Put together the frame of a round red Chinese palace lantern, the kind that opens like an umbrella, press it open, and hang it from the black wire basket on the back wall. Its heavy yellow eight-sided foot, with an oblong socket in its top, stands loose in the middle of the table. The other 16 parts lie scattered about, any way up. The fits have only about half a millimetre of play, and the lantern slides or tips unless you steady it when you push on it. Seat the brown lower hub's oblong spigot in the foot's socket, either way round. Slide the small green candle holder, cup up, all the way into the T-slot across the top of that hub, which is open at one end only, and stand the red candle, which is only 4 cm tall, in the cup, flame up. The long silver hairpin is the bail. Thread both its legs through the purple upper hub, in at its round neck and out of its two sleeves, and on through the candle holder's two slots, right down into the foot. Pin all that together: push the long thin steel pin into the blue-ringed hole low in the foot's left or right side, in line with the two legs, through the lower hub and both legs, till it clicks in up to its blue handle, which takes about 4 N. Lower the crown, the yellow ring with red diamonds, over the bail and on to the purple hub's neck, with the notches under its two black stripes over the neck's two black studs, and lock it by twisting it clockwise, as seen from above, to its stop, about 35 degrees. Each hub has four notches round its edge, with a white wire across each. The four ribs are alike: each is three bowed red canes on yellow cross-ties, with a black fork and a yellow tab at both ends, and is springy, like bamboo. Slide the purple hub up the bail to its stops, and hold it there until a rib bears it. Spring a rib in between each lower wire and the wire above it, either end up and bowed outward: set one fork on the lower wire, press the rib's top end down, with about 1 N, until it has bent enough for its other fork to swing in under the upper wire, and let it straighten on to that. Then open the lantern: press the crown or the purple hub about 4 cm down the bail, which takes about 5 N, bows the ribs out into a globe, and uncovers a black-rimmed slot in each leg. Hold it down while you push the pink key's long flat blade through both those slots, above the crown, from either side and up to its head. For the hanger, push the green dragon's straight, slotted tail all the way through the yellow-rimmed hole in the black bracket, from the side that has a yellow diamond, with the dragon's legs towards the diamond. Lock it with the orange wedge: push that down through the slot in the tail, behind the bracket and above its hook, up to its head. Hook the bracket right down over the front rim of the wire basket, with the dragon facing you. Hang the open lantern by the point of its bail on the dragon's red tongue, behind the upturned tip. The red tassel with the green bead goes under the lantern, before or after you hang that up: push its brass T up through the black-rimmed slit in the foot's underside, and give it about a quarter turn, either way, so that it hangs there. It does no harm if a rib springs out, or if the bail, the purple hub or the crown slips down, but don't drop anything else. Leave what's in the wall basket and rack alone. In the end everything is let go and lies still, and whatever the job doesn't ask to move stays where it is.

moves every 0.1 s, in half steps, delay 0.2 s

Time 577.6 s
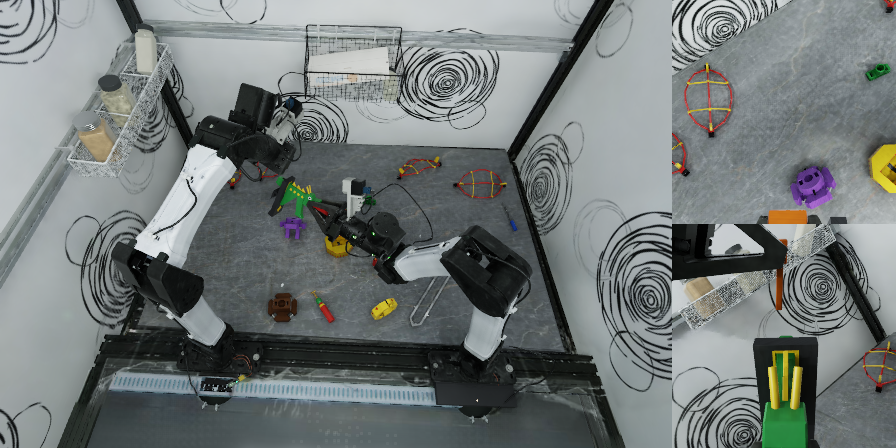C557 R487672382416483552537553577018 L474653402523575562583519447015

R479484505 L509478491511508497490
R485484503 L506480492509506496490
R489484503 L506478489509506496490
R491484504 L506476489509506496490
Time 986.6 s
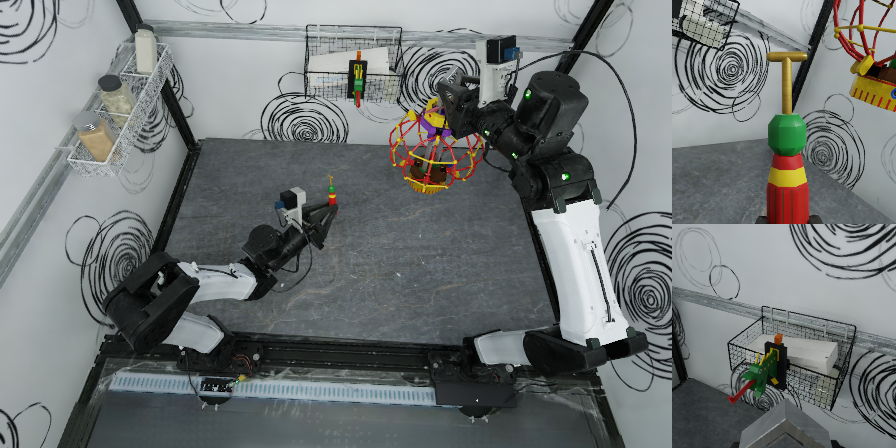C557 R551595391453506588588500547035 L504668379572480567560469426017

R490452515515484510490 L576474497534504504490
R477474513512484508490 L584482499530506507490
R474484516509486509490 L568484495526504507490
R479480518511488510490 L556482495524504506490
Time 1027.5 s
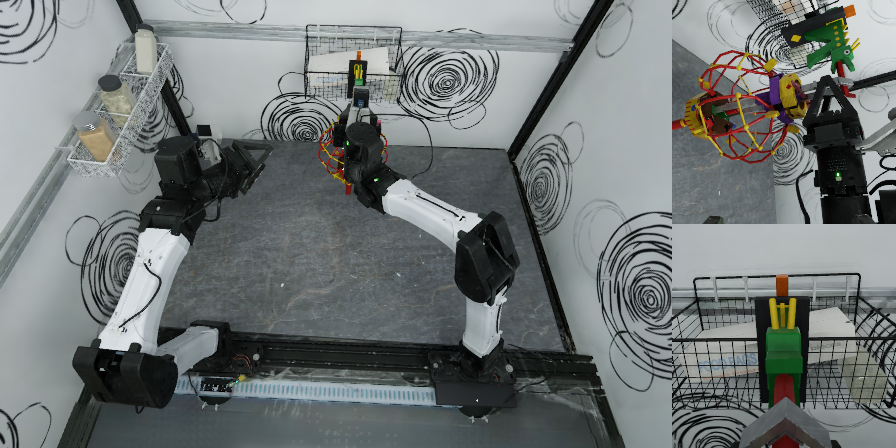C557 R515640428503495600600503498035 L466640388565522573541410490059

R502518501494502495490
R502518501494502495490
R502518501494502495490
R500518500494500495490
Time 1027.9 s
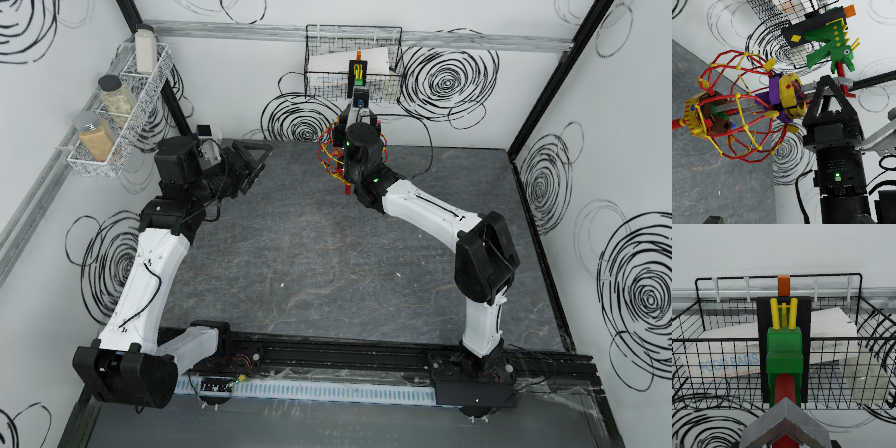C557 R515640428502495600600503498035 L466640388565522573541410490059

R500518500494500495490
R500518500494500495490
R500518500494500495490
R500516500494500495490
R499516502494502495490
R499516502494502495490
R499516502493502496490
R501516503493502496490
R501514503495502497490
R501516503495502497490
R499514502
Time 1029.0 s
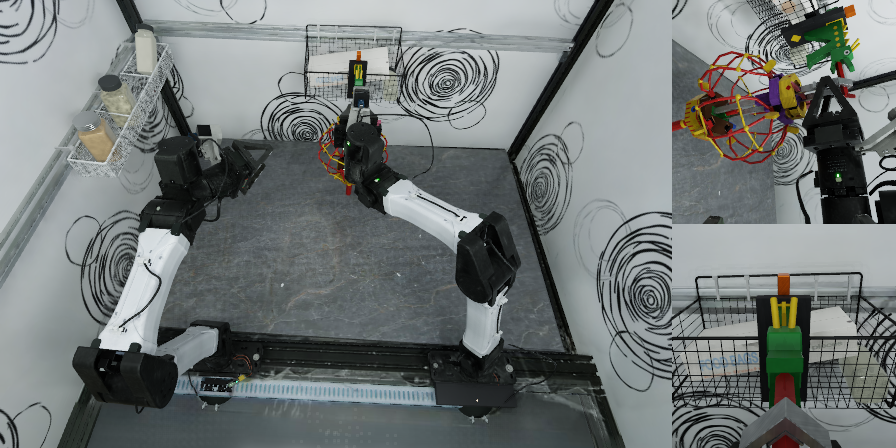C557 R515640428502495600600502498035 L466640388565522573541410490059

R501514503
R501514503
R501514503
R501514503
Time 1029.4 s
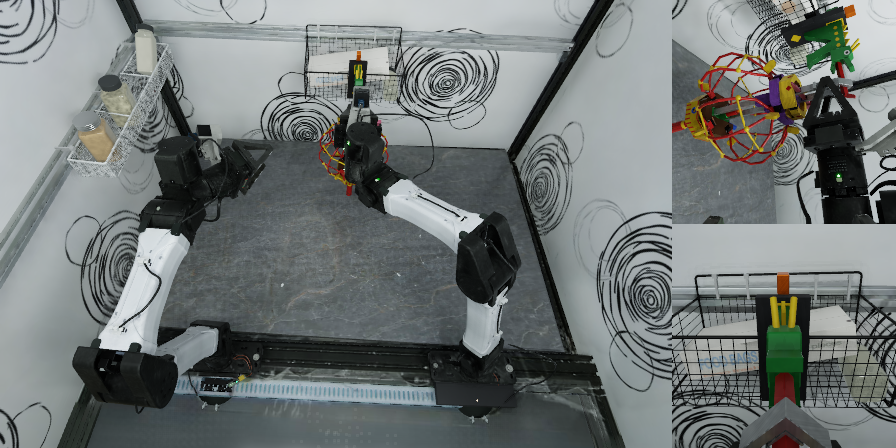C557 R515640428502496600600502498035 L466640388565522573541410490059

R501514503
R503516504
R501520503
R501522503
R501524503
R501526503
R501526503
R501526503
R501526503
R501526503
R501526503
R501526503496502495490
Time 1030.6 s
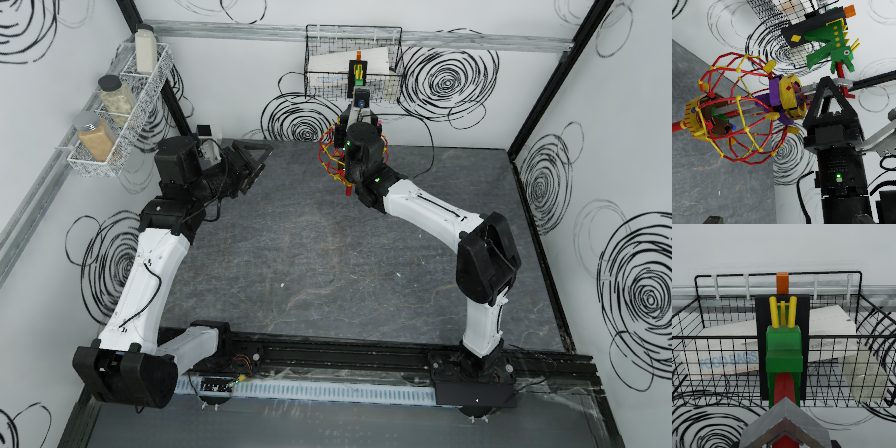C557 R515640428502495600600503498035 L466640388565522573541410490059

R498524504494500495490
R498524504494500495490
R498524504494500495490
R498522504494500495490
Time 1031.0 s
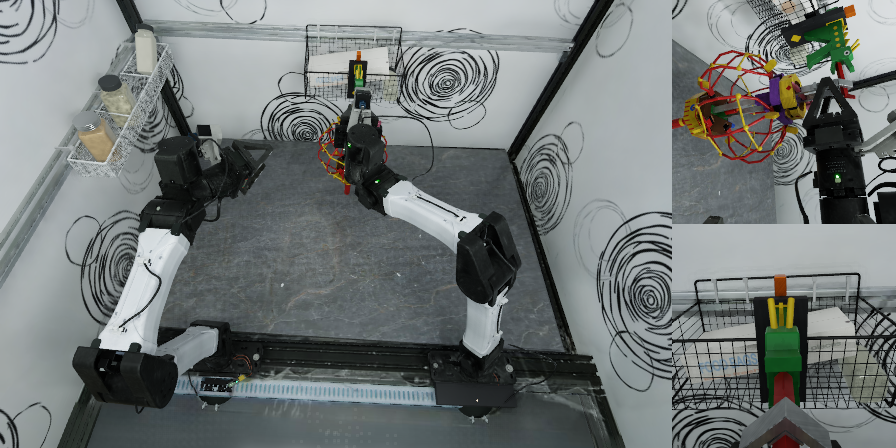C557 R516640428502494600600504498035 L466640388565522573541410490059

R498522504494500495490
R498522504494500495490
R496522503494500495490
R498522504494500495490
R498522504494500495490
R498522504494500495490
R496522503494500495490
R498518504494500495490
R498512504494500495490
R498510504494500495490
R498506504494500495490
R498506504494500495527
R498506504494500495527
R498506504496500495525
R489500503498494495500
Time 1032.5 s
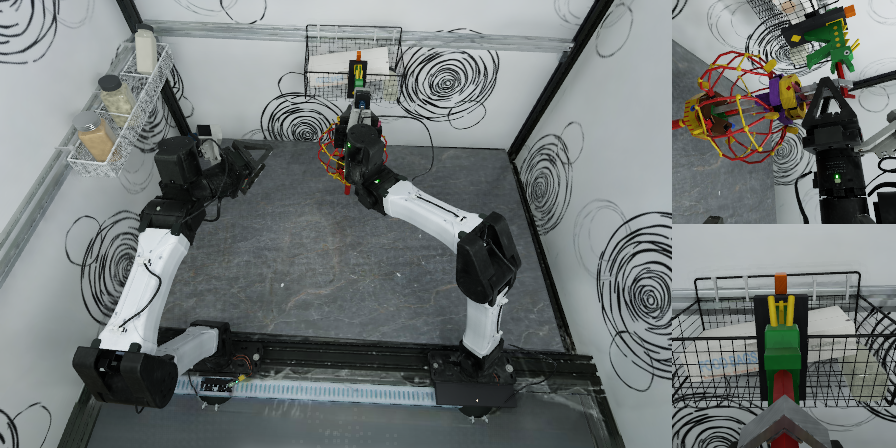C557 R517641428505495600600504495060 L466640388565522573541410490059

R485498503498492495500
R480498503499490493500
R482496504498490495500
R484496496498492495500
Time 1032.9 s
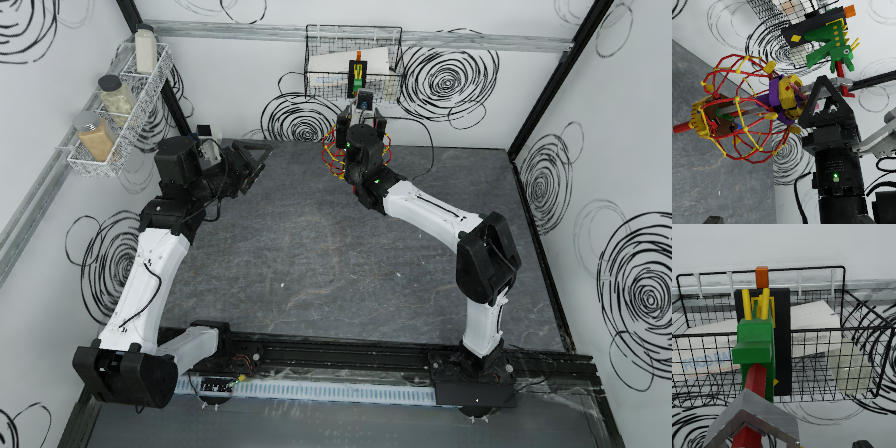C557 R518641428507496600600505493062 L466640388565522573541410490059

R484496487500492496500
R487496473500494496500
R492492462501494498500
R492492442
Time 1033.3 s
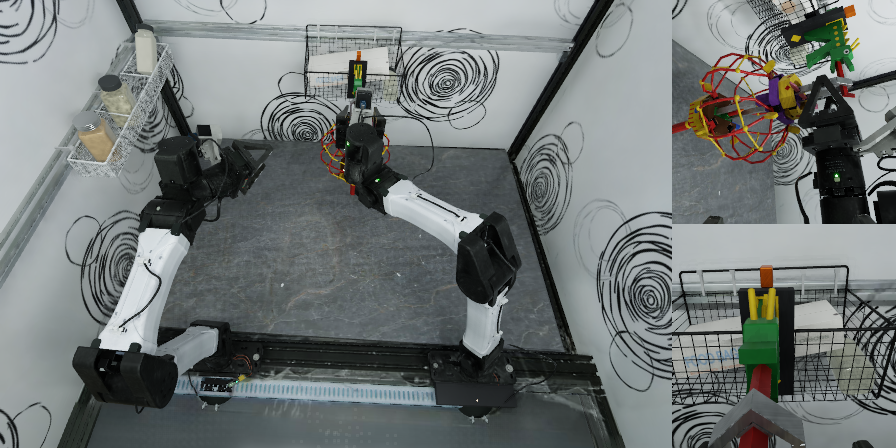C557 R517641427506497600600502494062 L466640388565522573541410490059

R490488427
R496458412510498507500
R509420401519502516500
R519410424521506520500
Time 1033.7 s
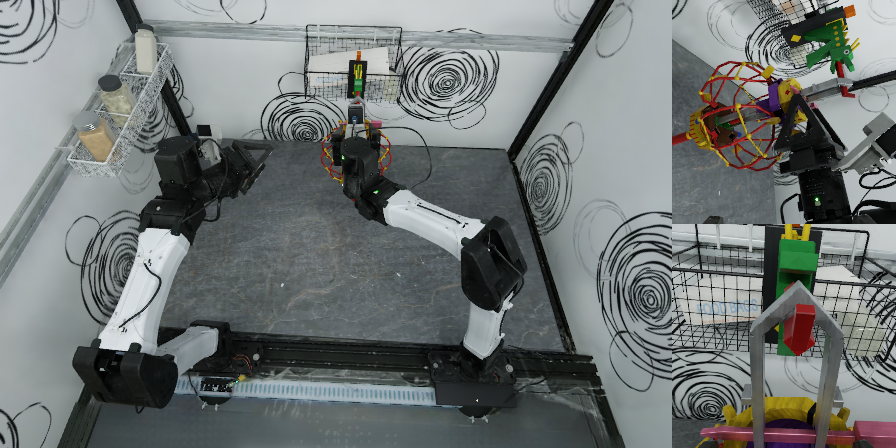C557 R513651419500506600600492500062 L466640388565522573541410490059

R522406431523508525500
R523412438523508525500
R521424434519508524500
R518422444521506524500
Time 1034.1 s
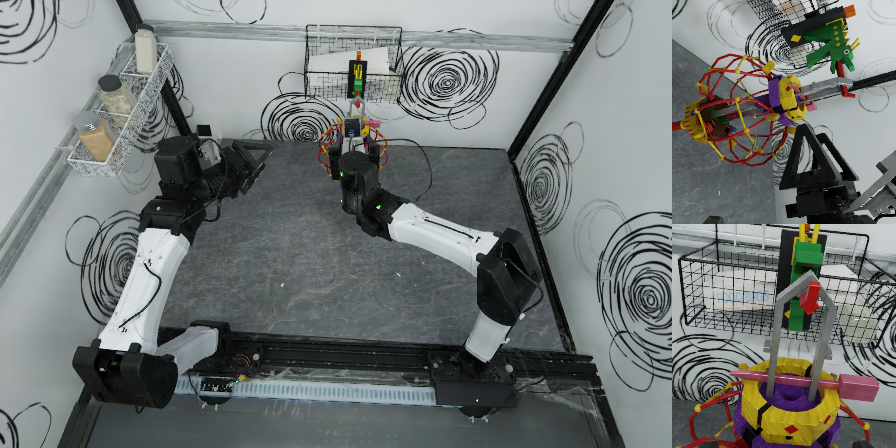C557 R513648409500506600600490500062 L466640388565522573541410490059

R520420452520506526500
R524422458520508526500
R523424460520506526500
R520424461520506526500
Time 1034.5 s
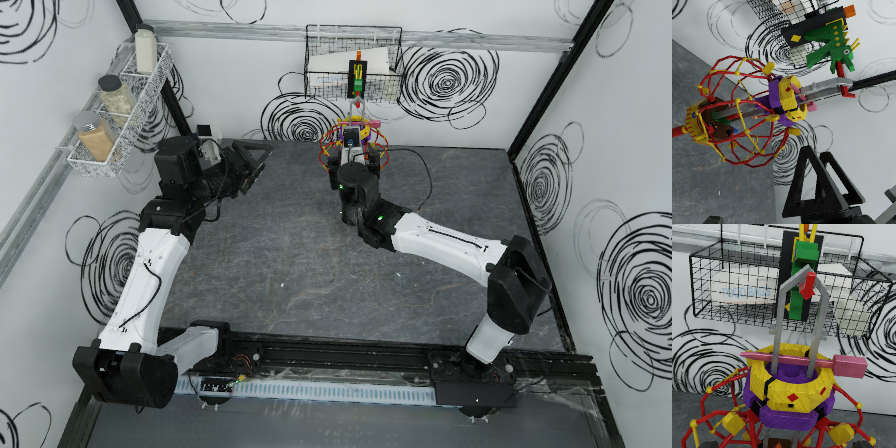C557 R513647403501506600599490500062 L466640388565522573541410490059

R521426464520506526500
R520424470520506526500
R520426470520506526500
R521424468519504528500
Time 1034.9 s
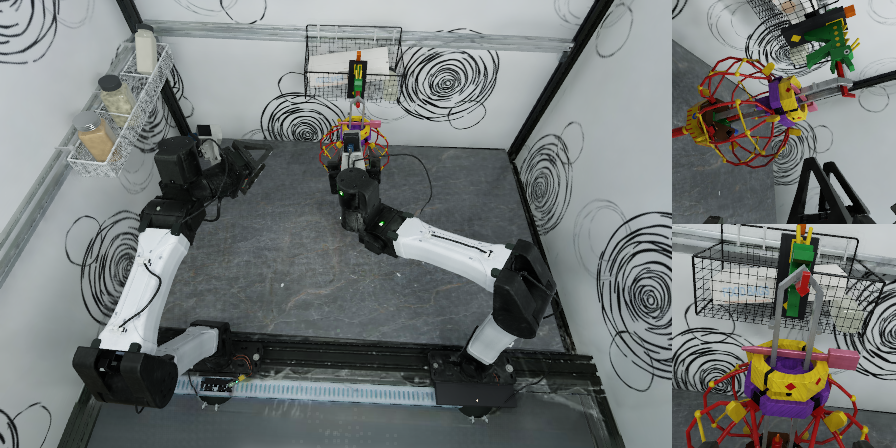C557 R513647400501505600599489500062 L466640388565522573541410490059

R521426468519504528500
R520424474519504528500
R520426479519504528500
R518430482518504527500
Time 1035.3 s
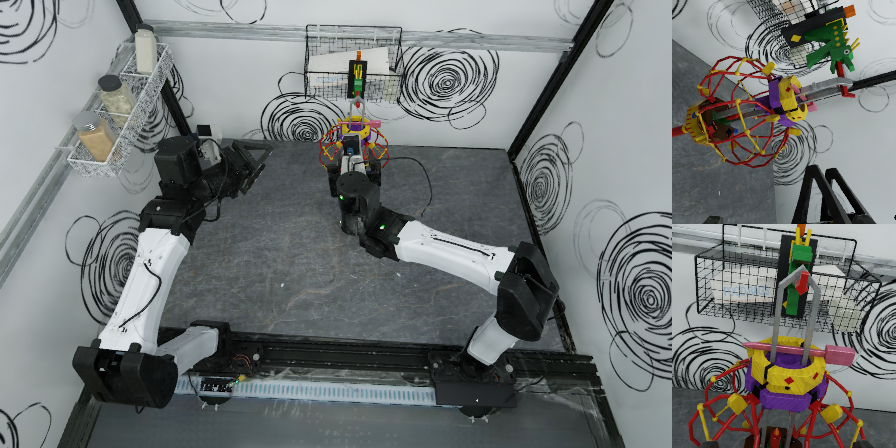C557 R513646397501505600599489500062 L466640388565522573541410490059

R518432482518504527500
R518432482518504527500
R516434486518504527500
R512446490515504523500
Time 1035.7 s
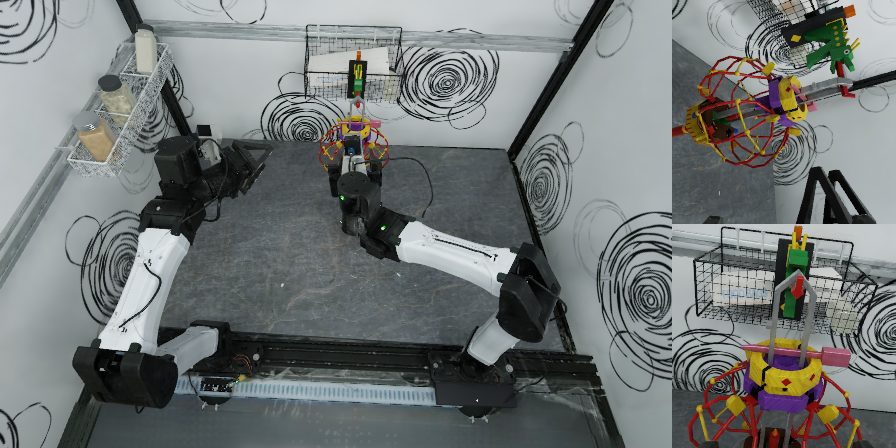C557 R514644396502503600600490499062 L466640388565522573541410490059

R506466497513502518500
R498480499509500514500
R497486501504498509500
R497496501
